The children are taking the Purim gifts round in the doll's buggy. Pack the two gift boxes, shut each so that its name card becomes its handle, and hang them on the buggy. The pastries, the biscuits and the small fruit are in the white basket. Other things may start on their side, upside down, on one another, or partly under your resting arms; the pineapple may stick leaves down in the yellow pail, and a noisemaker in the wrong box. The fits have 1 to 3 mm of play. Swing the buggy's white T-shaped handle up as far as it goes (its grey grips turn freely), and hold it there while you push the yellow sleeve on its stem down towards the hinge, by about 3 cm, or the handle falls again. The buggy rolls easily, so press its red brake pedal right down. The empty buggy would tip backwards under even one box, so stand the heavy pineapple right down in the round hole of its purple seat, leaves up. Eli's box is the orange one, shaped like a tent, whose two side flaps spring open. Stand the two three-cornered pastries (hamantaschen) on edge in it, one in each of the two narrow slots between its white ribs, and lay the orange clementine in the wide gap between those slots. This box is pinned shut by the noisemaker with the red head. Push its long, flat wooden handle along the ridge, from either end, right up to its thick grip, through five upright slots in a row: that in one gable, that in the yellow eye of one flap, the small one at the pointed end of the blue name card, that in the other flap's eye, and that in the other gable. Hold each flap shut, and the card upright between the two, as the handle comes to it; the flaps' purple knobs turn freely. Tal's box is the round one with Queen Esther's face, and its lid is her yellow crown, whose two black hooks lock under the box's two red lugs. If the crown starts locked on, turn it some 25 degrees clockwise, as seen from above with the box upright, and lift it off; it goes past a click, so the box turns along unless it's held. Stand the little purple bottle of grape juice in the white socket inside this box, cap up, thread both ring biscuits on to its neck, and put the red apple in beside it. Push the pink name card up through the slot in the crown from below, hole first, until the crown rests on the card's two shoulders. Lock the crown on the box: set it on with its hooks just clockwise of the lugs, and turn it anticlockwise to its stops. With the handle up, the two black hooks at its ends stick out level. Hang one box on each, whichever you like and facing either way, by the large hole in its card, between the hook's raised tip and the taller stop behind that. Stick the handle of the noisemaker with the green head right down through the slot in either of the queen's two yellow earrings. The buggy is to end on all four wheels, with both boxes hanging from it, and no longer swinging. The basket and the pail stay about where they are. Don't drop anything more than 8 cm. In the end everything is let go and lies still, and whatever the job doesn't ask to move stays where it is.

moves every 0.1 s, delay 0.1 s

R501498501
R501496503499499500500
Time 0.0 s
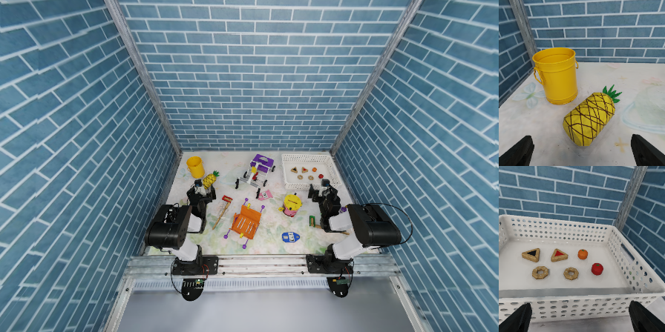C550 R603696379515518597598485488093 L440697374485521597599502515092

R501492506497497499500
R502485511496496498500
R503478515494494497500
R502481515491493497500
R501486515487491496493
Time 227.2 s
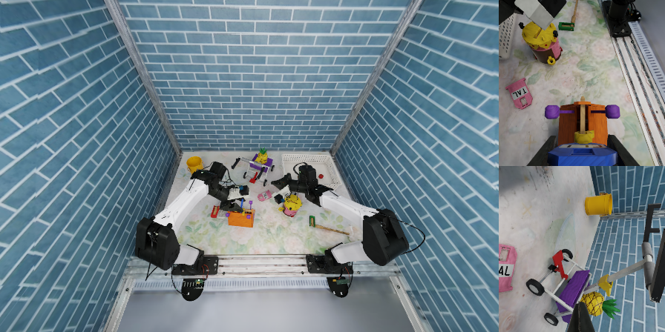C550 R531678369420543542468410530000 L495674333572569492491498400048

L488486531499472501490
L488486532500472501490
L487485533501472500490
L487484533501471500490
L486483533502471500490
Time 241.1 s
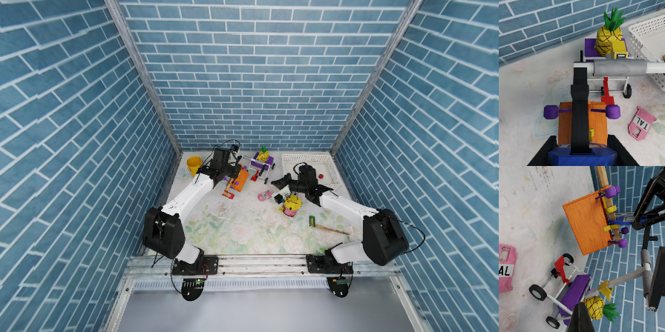C550 R531678369420543542468410530000 L486667384532564570591499458048

hold
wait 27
L499498501
L498495502
L499494505
L500495507
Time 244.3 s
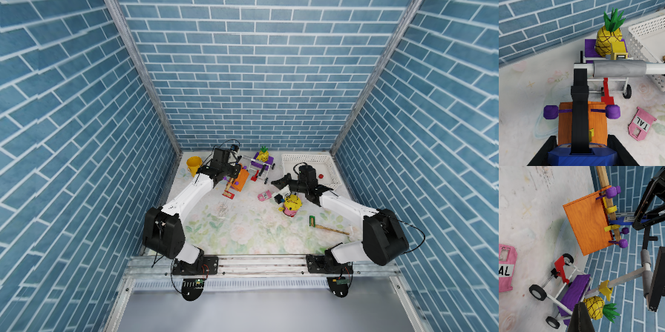C550 R531678369420543542468410530000 L487666384533563570591499458048

L502500508
L503507508498500502490
L503511507497500502490
L502512505497500502490
L502512504
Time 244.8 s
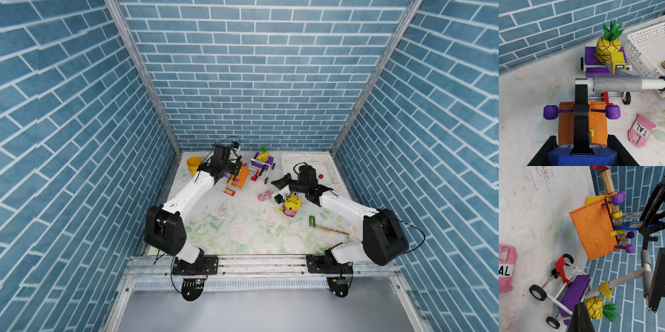C550 R531678369420543542468410530000 L488663386533562571591499458048

L501511504
L501510503
L500509503
L500508503
L500508503
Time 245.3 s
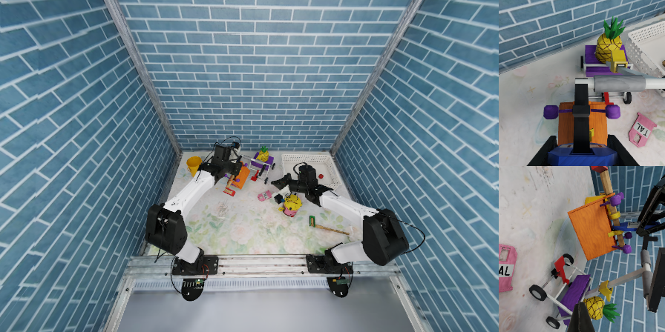C550 R531678369420543542468410530000 L488664387533563571591499458048

L501508503
L501507502
L500504502
hold
hold
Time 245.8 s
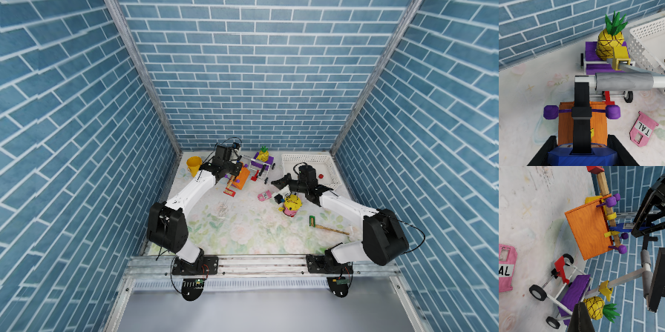C550 R531678369420543542468410530000 L488666387532564570591499459048

hold
hold
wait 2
L500500500500500500519
L500500500500500500519
R500500498499502502514 L500500500500500500514
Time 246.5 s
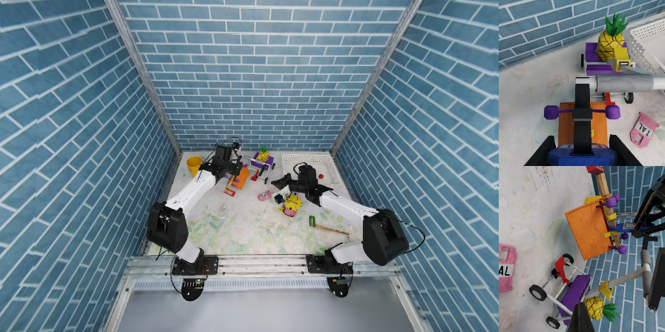C550 R531678369420543542468410530000 L488666388532563571591500459058

R500499496497505503505 L499505497
R503499494494511505500 L498509495497500501500
R505496493493516507500 L498509495497500501500
R507490493492521509506 L493502488497499501500
R508488495492524511506 L489495480497499501500
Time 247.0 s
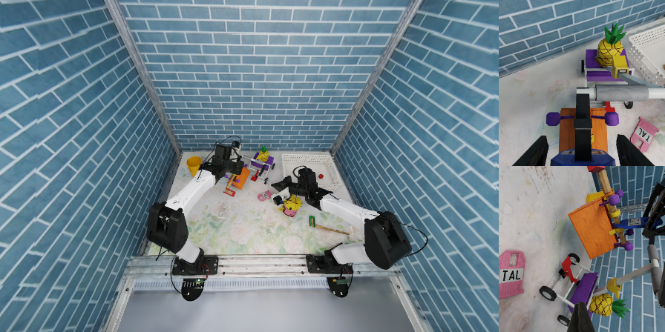C550 R531680366422543546473412539000 L488664389533561572591500459065

R509489498491525511506 L487488467498501499500
R511492499491525511505 L487482458499502497500
R510493502493521509500 L489487463499503497500
R510493501493519508500 L499497462498505493500
R510492500494519508500 L507510459497508489500
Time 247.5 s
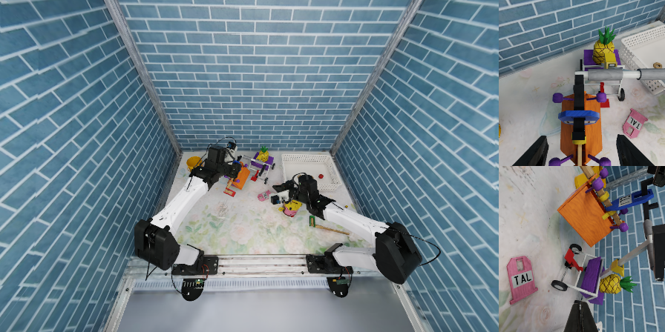C550 R533679364431542559492415552004 L485656378535558573591499458065

R510493498494518508500 L511516456496510487500
R511495497493519508500 L521511458496509484496
R511497497492519507500 L529505463495509482500
R512499497491519507500 L536507463493509481500
R511500498493515505500 L526507474493506486500
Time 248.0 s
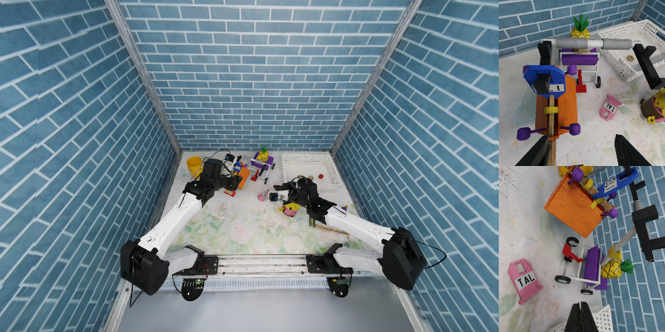C550 R534677362438541567509419558004 L489661363549556567585486450062

R512500498494515505505 L526509475492504486500
R511500496494516505505 L529509475491504486500
R511498494493517506500 L534514469489505484500
R510498496495514505500 L525510476491504487500
R512498498494516506500 L525509478490503486500
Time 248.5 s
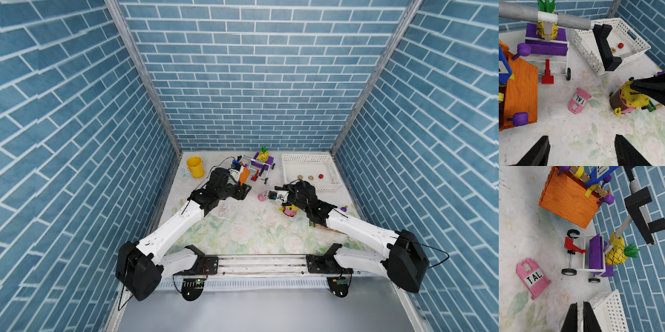C550 R535677361446544572522425562008 L500666353561555558579470446062

R512497497494517506500 L528509477489503485500
R511495496493518507500 L531512474488504484500
R512492496493520508500 L534516473486504483500
R513490497493522509500 L534516475485503481500
R512488498495519509500 L529512481487502484500
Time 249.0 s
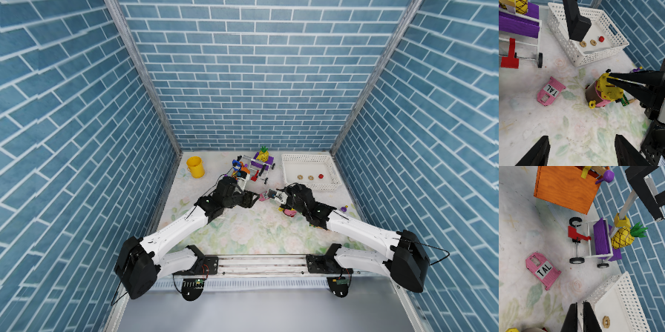C550 R537679358456549575536433565008 L510672345571552548571452448062

R513489497494521509505 L530514483485502482495
R514489496493523510505 L532516485483502481495
R514489494492525511500 L534520485481502479500
R515492494492527511500 L534521486479502478500
R517497494491528510500 L531516491480501477500
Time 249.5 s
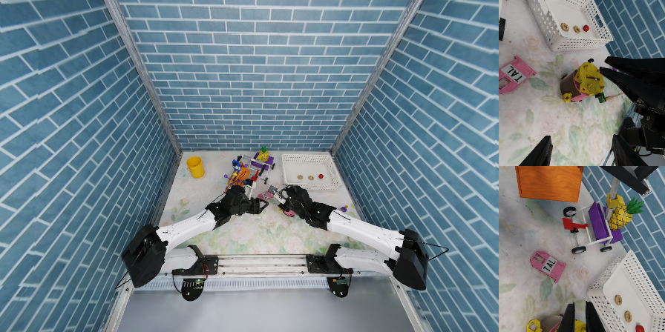C550 R539678356467553578555444561013 L521681339580546538559431458058

R518501494490529510500 L530511494481501476500
R518502493490529509505 L528509499482501476500
R518502492490529509505 L525508501482500476500
R518502492490528509500 L523507506481500476495
R519503492490528509500 L521506509481500476495
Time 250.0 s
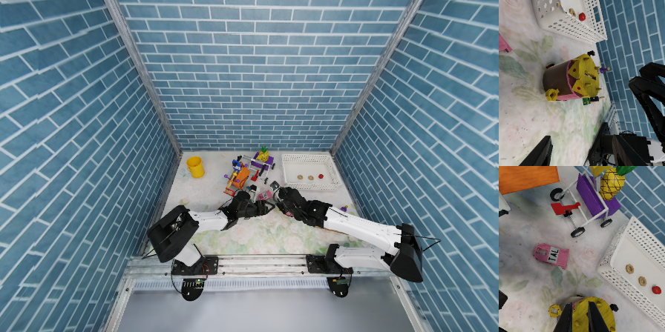C550 R542679352483562577577459549017 L531692340588536530543412478057

R519504491491528509500 L520506512481500476500
R518504490491528508500 L518505515481500476500
R518504489491527508500 L515504515485500479500
R518504489491527508500 L514502512490500482500
R518504489491527508506 L511503505496501487500
